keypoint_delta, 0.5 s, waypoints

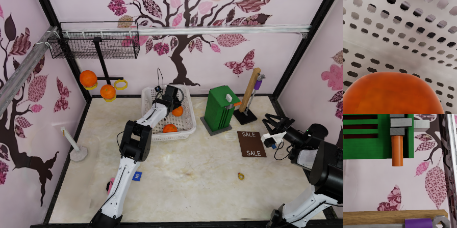R 408 665 541, -65 -1 76, -1 -100 -1, 34. L -24 819 767, 0 71 70, 87 -34 34, 89. Camera 873, 0 76 65, 100 1 0

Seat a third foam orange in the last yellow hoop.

R500500500500504500500495500 L493508507501500498508498505
